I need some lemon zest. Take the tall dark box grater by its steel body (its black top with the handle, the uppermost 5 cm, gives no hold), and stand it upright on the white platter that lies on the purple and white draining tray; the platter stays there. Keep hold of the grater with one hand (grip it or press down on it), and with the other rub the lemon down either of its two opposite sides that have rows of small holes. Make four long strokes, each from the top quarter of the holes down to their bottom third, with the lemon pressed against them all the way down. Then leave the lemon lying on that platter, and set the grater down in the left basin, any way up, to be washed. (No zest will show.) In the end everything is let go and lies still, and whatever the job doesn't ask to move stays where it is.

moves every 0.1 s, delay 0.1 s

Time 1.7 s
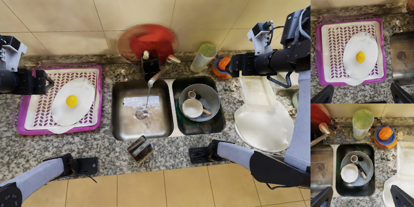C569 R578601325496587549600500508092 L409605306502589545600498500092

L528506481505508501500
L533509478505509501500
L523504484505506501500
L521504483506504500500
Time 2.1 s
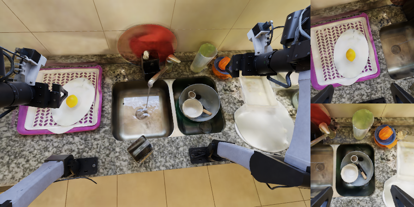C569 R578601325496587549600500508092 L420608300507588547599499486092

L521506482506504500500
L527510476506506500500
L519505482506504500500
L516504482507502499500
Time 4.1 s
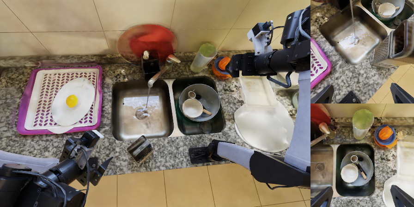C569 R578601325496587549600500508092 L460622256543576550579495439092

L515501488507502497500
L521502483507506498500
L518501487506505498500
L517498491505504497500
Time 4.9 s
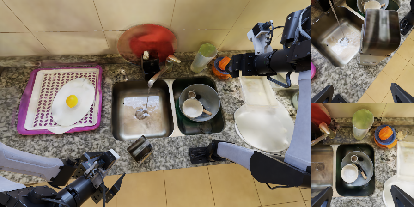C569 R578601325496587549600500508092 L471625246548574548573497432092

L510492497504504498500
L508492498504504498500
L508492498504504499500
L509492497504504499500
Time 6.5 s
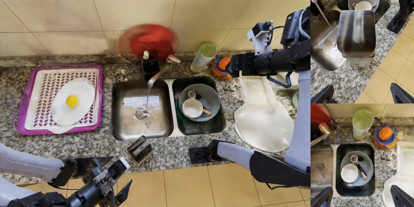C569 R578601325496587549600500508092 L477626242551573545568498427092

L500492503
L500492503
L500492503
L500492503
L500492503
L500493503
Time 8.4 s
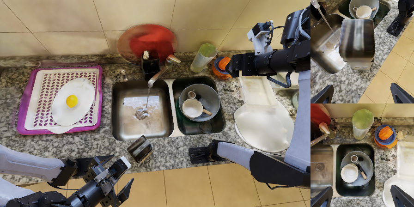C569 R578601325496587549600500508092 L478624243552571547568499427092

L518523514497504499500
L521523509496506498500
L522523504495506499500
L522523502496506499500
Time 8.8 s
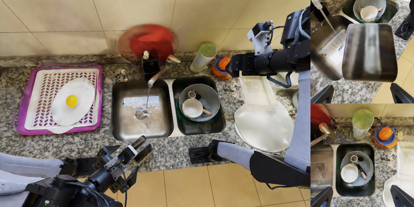C569 R578601325496587549600500508092 L481630252549571551570503428092

L521521501496506499500
L519523501496505499500
L516521501496505499500
L515518500495504498500
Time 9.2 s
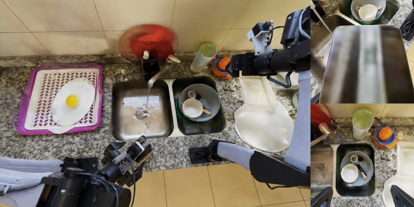C569 R578601325496587549600500508092 L486635255550571550568503427092

L512514498495504498460
L509511496495503498460
L507509495496503498460
L505510495496503499460
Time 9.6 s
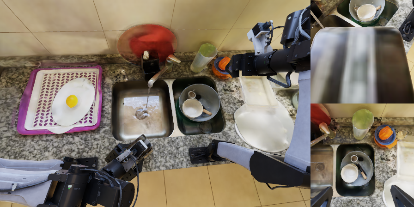C569 R578601325496587549600500508092 L488637256551571549568502426065

L505510496496502499460
L504510496496502499460
L502500496496501498490
L500490497497500498490
L500477497497500498490
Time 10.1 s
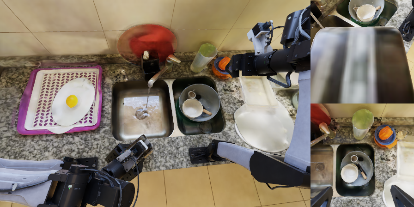C569 R578601325496587549600500508092 L488637256551571549567503426065

L500464497497500498490
L503452498496500496490
L505448498496500495490
L503453498497500497490
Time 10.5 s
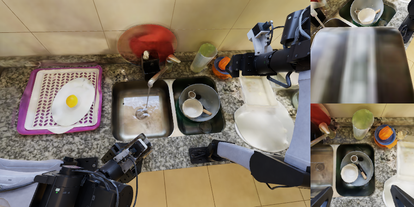C569 R578601325496587549600500508092 L487626255550572548567503426065

L502460498497500498490
L500471499
L500478499
L501486499497500498490
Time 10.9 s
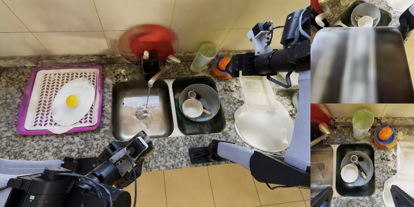C569 R578601325496587549600500508092 L488614255551572548567502426065

L503491498497500497490
L505493498497500496490
L506493498497500495490
L507492498497500494490
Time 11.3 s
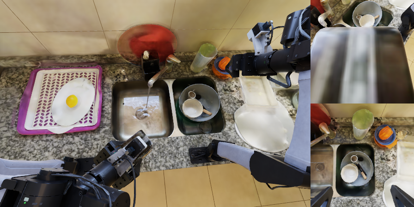C569 R578601325496587549600500508092 L486614255548573548567505426065

L507492498497500494490
L507492498497500494490
L507492498497500494490
L507492498497500494490
L508492498497500494490
L507492498497500494490
L507492498497500494490
L507492499498500494490
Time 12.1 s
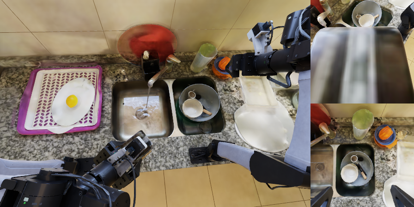C569 R578601325496587549600500508092 L486614255549573548567504426065

L507492499498500494490
L507492499498500494490
L507492499498500494490
L507492499498499494490
L507492499498499494490
L507492500498500494490
L507492500498500494490
L507492499498500494490
L507492499498500494490
L507492499498500494490
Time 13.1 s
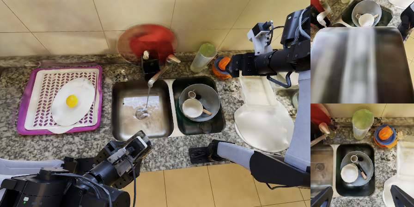C569 R578601325496587549600500508092 L486614255548574547567504426065

L507492499498500494490
L507492499498500494490
R491502500501499500500 L501489505498497494490
R483505499502497500500 L494488511499495494490
R470508499504496499500 L483485519500493495490
R462506498506496499500 L473484525501491496490
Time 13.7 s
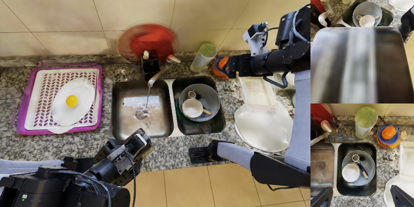C569 R574603324494588547599500511092 L486612257549573548569502427065

R466501499508497499500 L471486524501491497490
R468500502509499499500 L468488526502491500490
R468503503509500499500 L466489527502491501490
R463505503509499500500 L464488530503490501490
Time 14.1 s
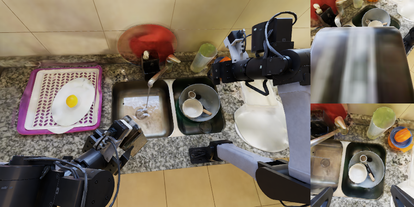C569 R561607322491586549598499521092 L478608264547570553576498435065

R474501504509501500500 L471490521502493501490
R475499505509502501500 L471490519502494502490
R471499504510502501500 L471491521502494502490
R463502502510500501500 L467490526502492502490
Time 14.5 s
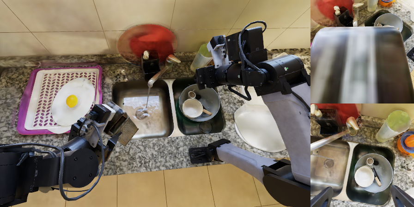C569 R550610321489585552597497526092 L469604273541569559583499444065

R473500503509501501500 L473492519501495501490
R474498504509502502500 L475491517501496501490
R471499505509502503500 L475491518501497501490
R461503503509499502500 L471490523501495501490
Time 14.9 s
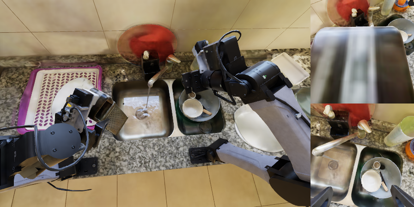C569 R539612320486582556595495531092 L459602281533568565589500455065

R470503504507501502500 L479490516501498500490
R470505507507502502500 L482488515501499499490
R467507507507502502500 L483488517501499498490
R460509505507500502500 L479486523502496498490
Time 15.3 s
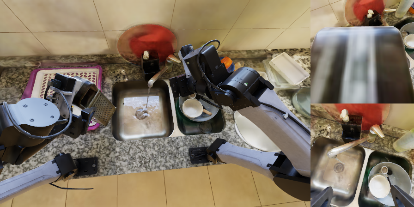C569 R528614318482579559594495535092 L449600288524569568594502465065

R468507506506500502500 L487487517503499497490
R469506507507501502500 L491484518504501496490
R466506506507501502500 L490483523504501496490
R458508504508499502500 L485480530505498495490
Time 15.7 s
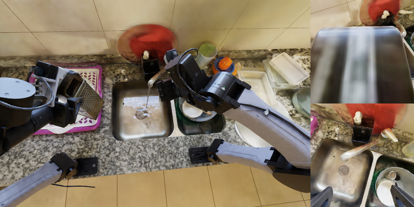C569 R517618318479577561592494539092 L439598294516570570597502475065

R467507505506500502500 L493482525505500496490
R468507505507501503500 L495483526506502496490
R465506505507501504500 L493482528506501496490
R457509503507499503500 L485480534506498496490
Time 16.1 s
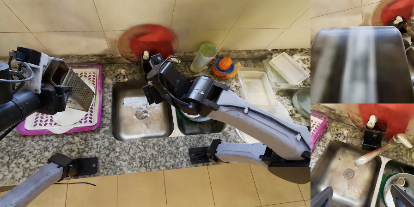C569 R505621317476574562590494543092 L430595300510570571599502484065

R466508504506500503500 L491479528507500496490
R466506505506500504500 L493478529508501496490
R463504505507500505500 L491479530508500496490
R456507503507499505500 L484478536508497496490
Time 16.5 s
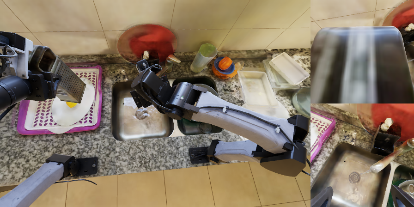C569 R494625316473572563588493546092 L422593307503570571600502494065

R463505504506499504500 L488480531508498497490
R462501505507500506500 L489480531508499497490
R459497506508500507500 L487478532508499497490
R451498504508499508500 L481476536509496497490
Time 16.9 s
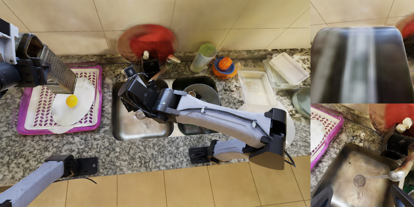C569 R484632315470571564586492550092 L414590314497569572600502503065

R460497504507499507500 L487480531508498497490
R461497504507499507500 L491482528508499498490
R459497504507499507500 L492481527508500498490
R451500503508498508500 L488480529508498498490
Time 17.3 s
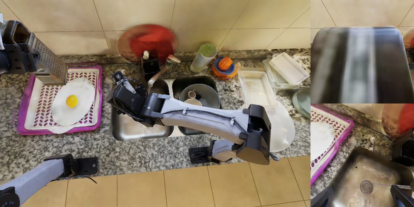C569 R473635314466568565585493552092 L407587321491568572599501511065

R460500502507499506500 L491482526508499498490
R460501501506499506500 L495485522508501498490
R457499501507498507500 L497485519508501498490
R451501500507498508500 L497484519508501498490
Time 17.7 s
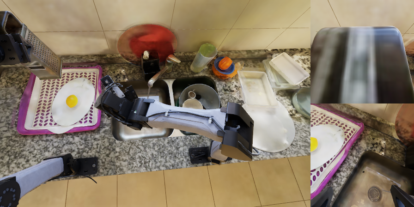C569 R462640312462565565583494555092 L402585326488568572599501516065

R461501500506498506500 L499485518508501498490
R461502499506498506500 L502487515507502498490
R459501499507498506500 L504488512507503498490
R451503498507497507500 L504488512507503498490
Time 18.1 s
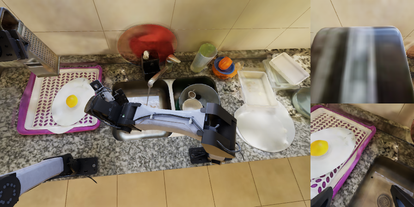C569 R451644311457563565581495558092 L400584327486567573598501517065

R460503497506498505500 L504489511507503498490
R462504497506498505500 L504489511507503498490
R460504497506498506500 L504489511507503498490
R455505496506498507500 L505489511507503498490
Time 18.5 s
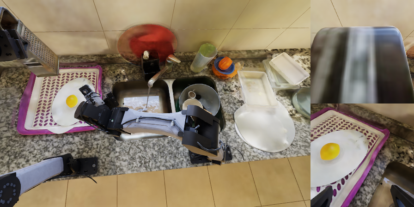C569 R440648309453559565579496561092 L400584327486567573598501517065

R462505496506498505500 L505489511507503498490
R467505496505498504500 L505490510506503498490
R471501497505499504500 L505491509505503498490
R472499499505500505500 L504491509505503498490
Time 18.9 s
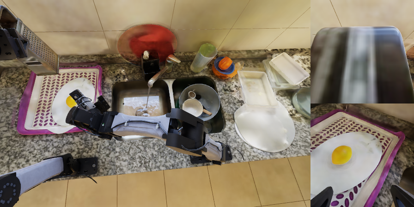C569 R429652307449557564577497564092 L400584328487566574599501517065

R476501498505500504500 L504492509505503498490
R480502497504500504500 L504492508505503498490
R484501498504500503500 L504493508505502498490
R485500499504500503500 L505493508505502499490
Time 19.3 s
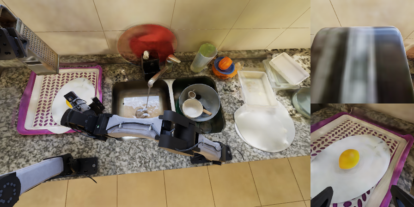C569 R424653306447555565576498565092 L400583328487566574599500517065

R484498499504500503500 L504493508505502499490
R484499499504500503500 L504493508505502499490
R484500498503500503500 L504493508504502499490
R485501498503500503500 L505493508504502499490
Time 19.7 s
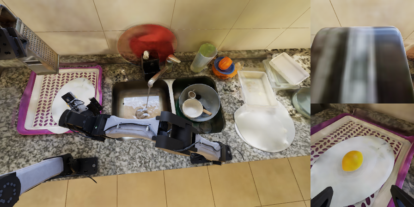C569 R421654306445553565576498565092 L400583328487566574599500517065

R488500499503500502500 L504493508504502498490
R491500499503501502500 L504493508504502499490
R492499499503501502500 L504493508504502499490
R492498499503501502500 L505493507504502498490
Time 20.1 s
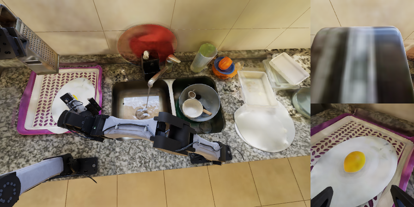C569 R420654306445553564575499566092 L400583328487566574599500517065

R492498499503501502500 L504493507504502499490
R493499499503501502500 L504493507504502499490
R493499499503501502500 L505493507504502499490
R493499499503501502500 L505493507504502499490
R493500499503501502500 L504493507504502499490
R493500499503501502500 L504493507504502498490
R493500500503501502500 L504493507504502499490
R494500500 L505493507504502499490
R494500500 L505493507504502499490
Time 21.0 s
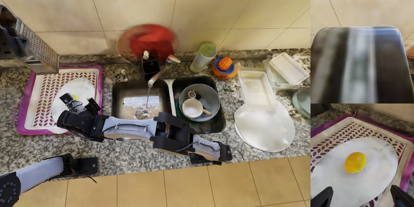C569 R419654305445552565575499566092 L400583328487566574599500517065

R494500499 L504493507504502498490
R494501499 L504493507504502499490
R494501499 L504493507504502499490
R494501499 L505493507504502498490
R494501500 L504493507504502498490
R494501499 L505493507504502499490
R495500499 L505493507504502499490
R495498500 L505494507504502498490
R495497501 L504494507504502498490
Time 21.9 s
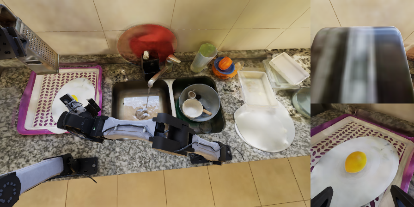C569 R419655305445552565576498565092 L400583328487566574599500517065

R495497500 L504494507504502498490
R495497500 L505494507504502499490
R496497500 L505494507504502499490
R489502504502500502500 L505494507504502498490
R482506508503499502500 L504494507504502498490
R474511513503498503500 L504493507504502499490
R473515516503498503500 L505494507504502499490
R476517518502498502500 L505494507504502498490
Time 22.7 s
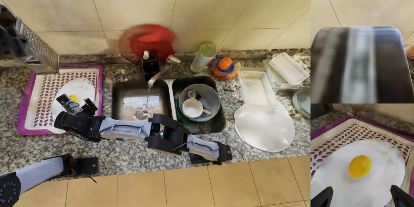C569 R414657306443550566575498566092 L400583328487566574599500517065

R480518519501497501500 L504494507504502498490
R486519520500498499500 L504494507504502499490
R491522518499498496500 L505494507504502499490
R492522515499498495500 L504494507504502498490
